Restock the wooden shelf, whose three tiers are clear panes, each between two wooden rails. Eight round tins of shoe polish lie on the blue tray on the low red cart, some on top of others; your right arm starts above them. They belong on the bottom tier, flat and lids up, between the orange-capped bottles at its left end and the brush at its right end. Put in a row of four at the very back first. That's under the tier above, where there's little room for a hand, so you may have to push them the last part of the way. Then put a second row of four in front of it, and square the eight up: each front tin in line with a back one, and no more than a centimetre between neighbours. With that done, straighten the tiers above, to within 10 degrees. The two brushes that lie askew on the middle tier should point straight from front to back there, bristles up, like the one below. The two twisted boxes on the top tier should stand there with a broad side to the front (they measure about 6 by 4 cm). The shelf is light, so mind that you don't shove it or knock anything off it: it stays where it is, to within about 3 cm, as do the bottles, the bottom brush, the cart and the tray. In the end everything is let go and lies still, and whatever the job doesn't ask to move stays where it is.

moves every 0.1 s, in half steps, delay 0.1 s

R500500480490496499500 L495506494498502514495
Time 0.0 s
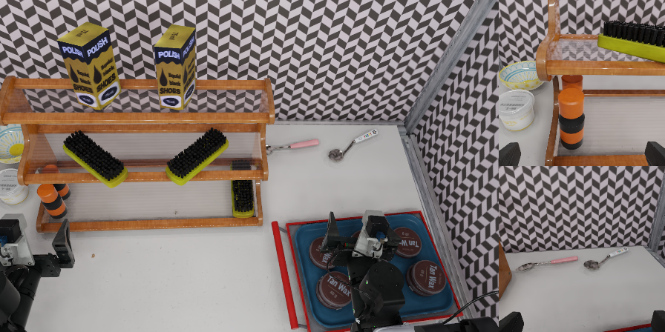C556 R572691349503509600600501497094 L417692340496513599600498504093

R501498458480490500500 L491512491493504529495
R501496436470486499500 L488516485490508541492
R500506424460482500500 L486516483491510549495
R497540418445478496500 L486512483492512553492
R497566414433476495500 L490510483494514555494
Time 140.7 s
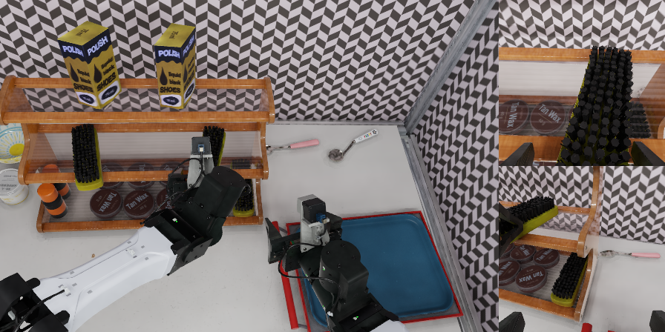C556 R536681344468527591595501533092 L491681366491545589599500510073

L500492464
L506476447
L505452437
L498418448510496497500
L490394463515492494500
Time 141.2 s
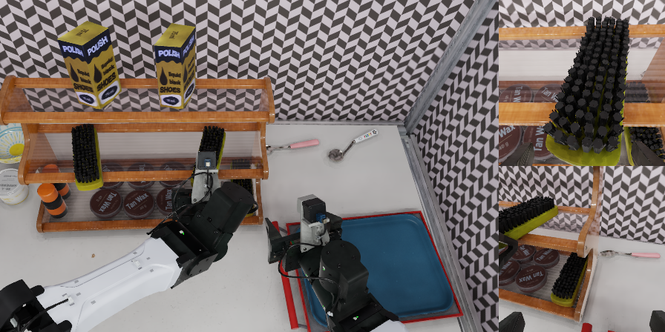C556 R536681344468527591595501533092 L493683359489547587599504510073

L483388494522486498505
L479388514526484499505
L481380530530482501506
L482380534530482503500
L482382538531482505505
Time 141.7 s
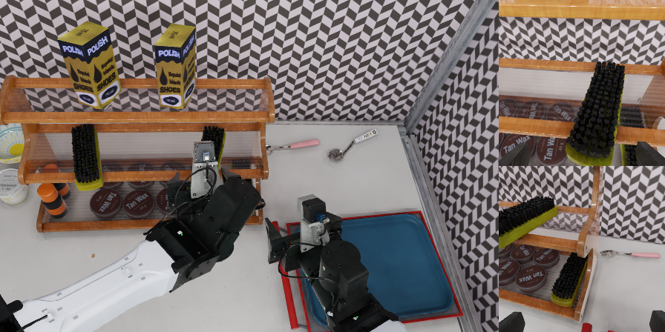C556 R536681344468527591595501533092 L492667358482536591598502518080

L484392542531482507500
L484404542527482511505
L482406542527482511500
L480400542527480511505
L480394540529480511500
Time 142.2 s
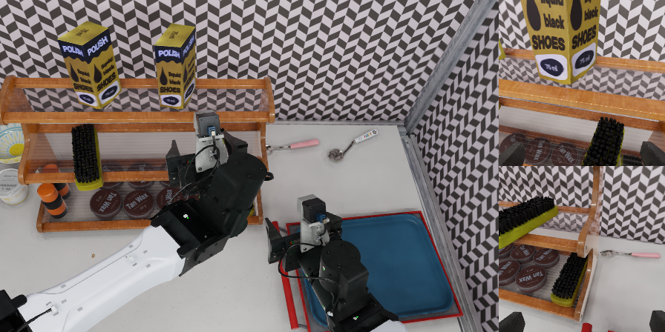C556 R536681344468527591595501533092 L491652365473521594596501528087

L479396545527482511505
L477400547525484511500
L475424545519488510500
L476444539513492507500
L481462530509498505500
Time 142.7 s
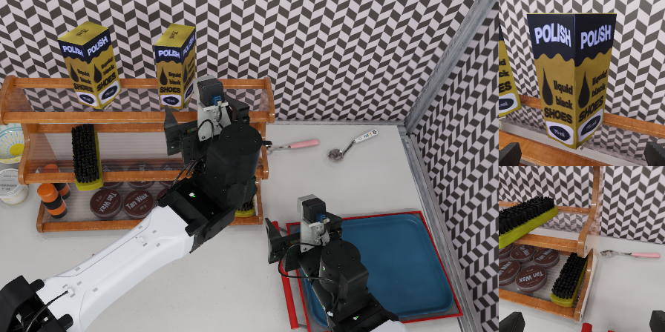C556 R536681344468527591595501533092 L488637374460503592592501540093

L489468525506500503500
L492472523504502504500
L495474525
L493478525
L491480525
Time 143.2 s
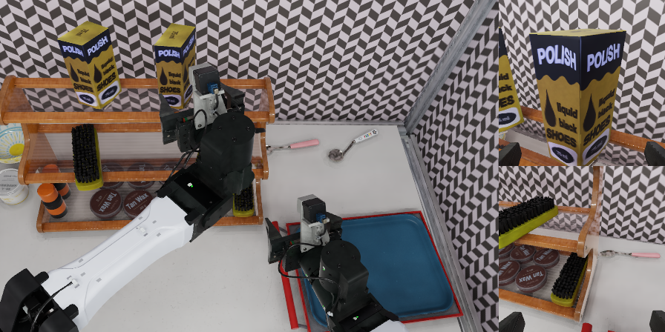C556 R536681344468527591595501533092 L485634377458501591591501542093

L494482521502506502500
L500484516500506504500
L504486514500508504500
L505486511500508504500
L505486510500508502500
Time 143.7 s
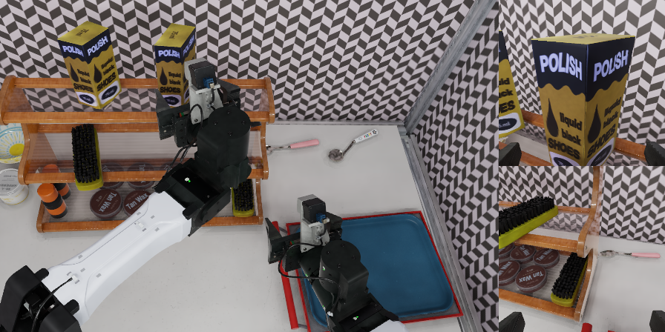C556 R536681344468527591595501533092 L484634379456500590590501544093

L505486510500508502500
L503488508500506502500
L503492506
L500498504
hold
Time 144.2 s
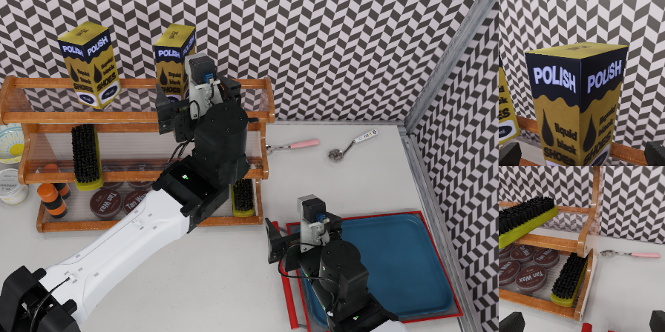C556 R536681344468527591595501533092 L484632380459500591591501541093

hold
hold
hold
hold
L493502511
L484502524
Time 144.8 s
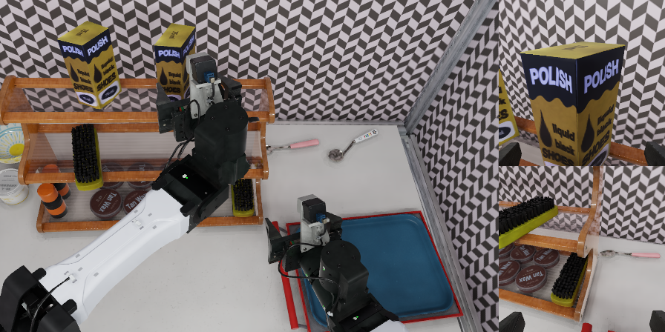C556 R536681344468527591595501533092 L485632380460500592592502540093

L481502532
L482504534
L485504532
L491502531
L493502531
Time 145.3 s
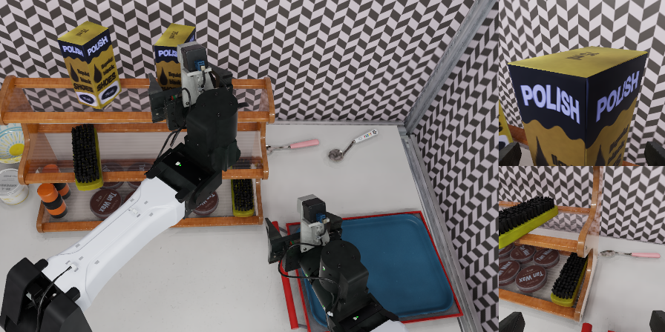C556 R536681344468527591595501533092 L480632387458500591591502542093

L491502531
L491504529
L491504527
L496502517
L501502508
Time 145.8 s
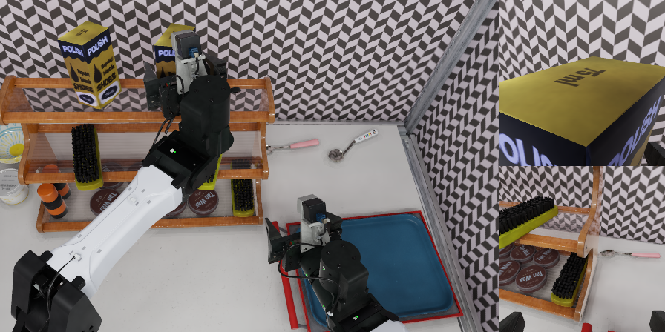C556 R536681344468527591595501533092 L478632393459500591591502541093

L504502502500500500495
L506500499502500498495
L504500500500500498492
L504500498500500498492
L502500498502500498492
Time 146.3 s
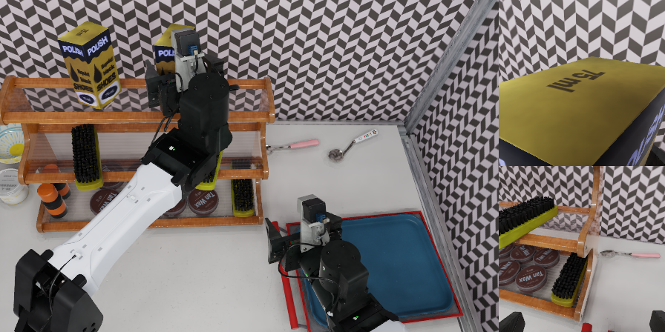C556 R536681344468527591595501533092 L478632394459500591591502541084

L502500498502500498492
L500502498502500498492
L500502498502500498492
L500490498502500498492
L500476498500500500492
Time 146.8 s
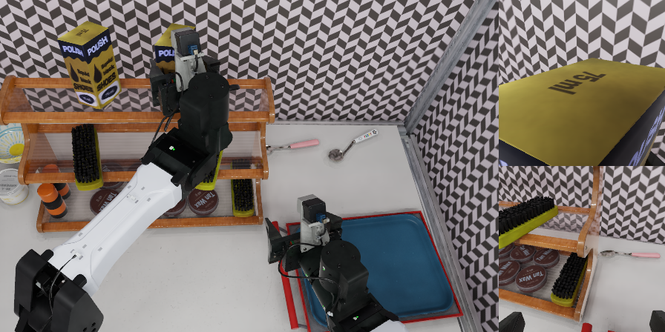C556 R536681344468527591595501533092 L478632394459500591591502541072

L500468500500504500492
L500462500502510500492
L506468497502524498495
L512472497502540498506
L511464493504550496500
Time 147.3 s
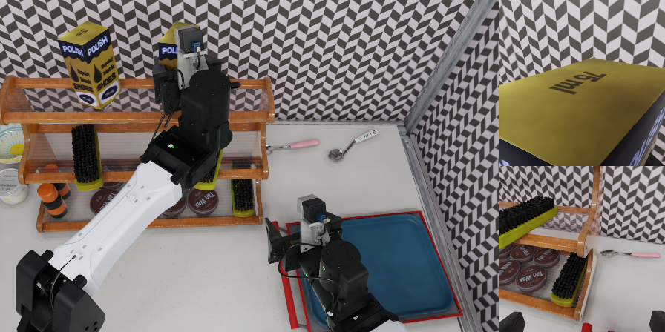C556 R536681344468527591595501533092 L479632394462501592592504538069

L515462492504556496500
L519462492506558495500
L525462491508560495500
L529462489508562495500
L533462486508562495500
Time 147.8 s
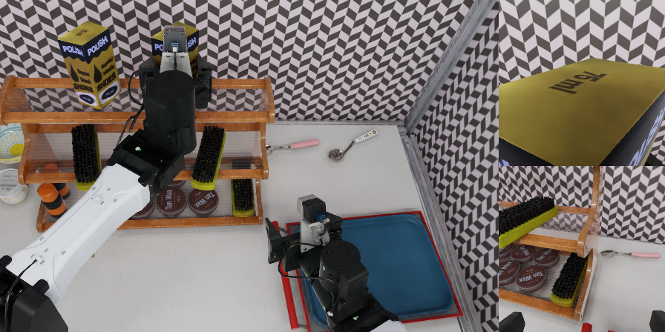C556 R536681344468527591595501533092 L479632395493504600600503507070

L534462484508564495500
L536464482508566495500
L538464478508566495500
L540462476508566495500
L541462473508568495500
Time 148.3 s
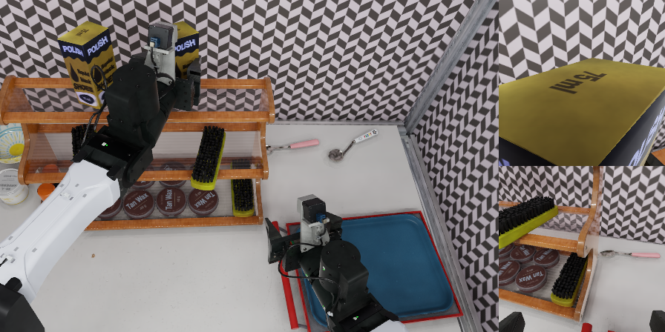C556 R536681344468527591595501533092 L481632396525504597597501475070

L541462469508568495500
L541462467508568495500
L541462467508566495500
L535462472508550497500
L526464479508532497500
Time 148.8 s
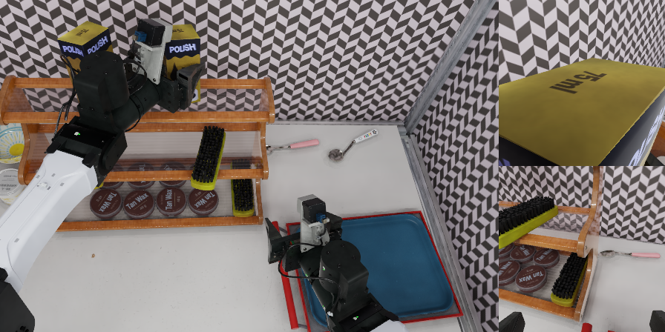C556 R536681344468527591595501533092 L484632394557505582582498443070

L518464482508520497500
L512462485510512497500
L509462489510508497500
L505462491510504497500
L503464494510502497500
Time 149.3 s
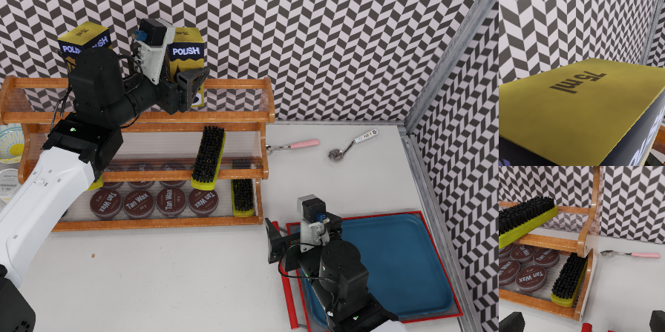C556 R536681344468527591595501533092 L487632392565505576576498435070

L502472496508502497500
L500480498506500497500
L498484498
L498488500
L498490500
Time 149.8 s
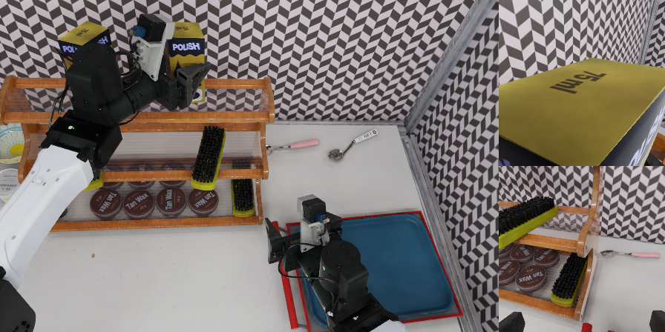C556 R536681344468527591595501533092 L487629392566502575575499434070

L498492500
L498494500
L498496500
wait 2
L498508502
L499520506
L499530506
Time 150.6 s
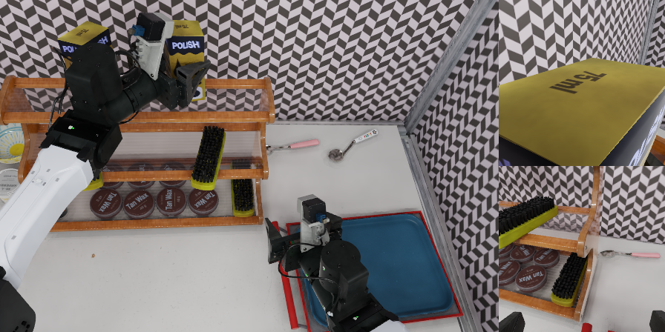C556 R536681344468527591595501533092 L487628392566501575575499434070

L499544506
L500556504
L498554504
L498540502
L498528500
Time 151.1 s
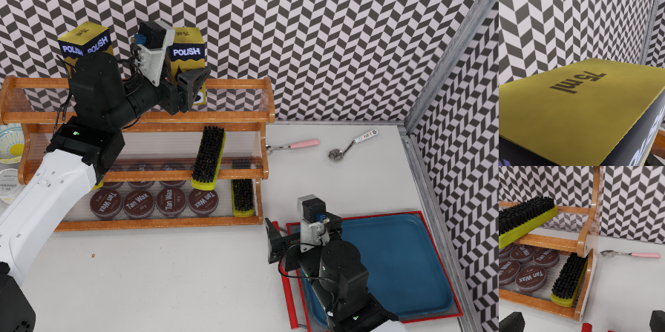C556 R536681344468527591595501533092 L488632392566500575575499434070

L498522500498500502524
L498522500496500502524
L498524500496500502515
L498532500492500503500
L498532500490500503500
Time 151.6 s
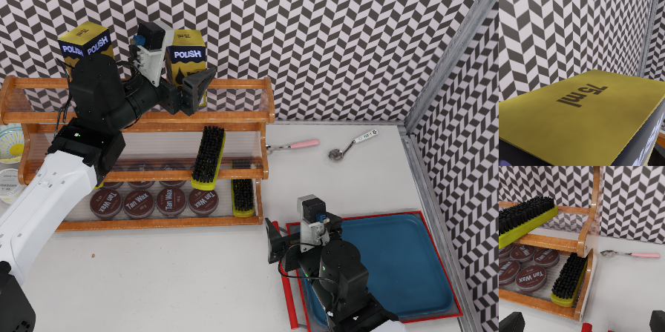C556 R536681344468527591595501533092 L488631392566497575575501434093

L498524500492500503500
L489512487
L477510476
L470502463
L465478456
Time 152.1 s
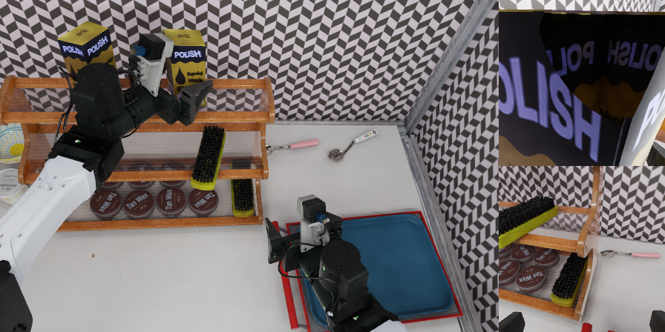C556 R536681344468527591595501533092 L486638392566502575575498434093

L460460442510500499500
L454454433512500497500
L448458433510488499500
L445460440510474499500
L446464450510462499500
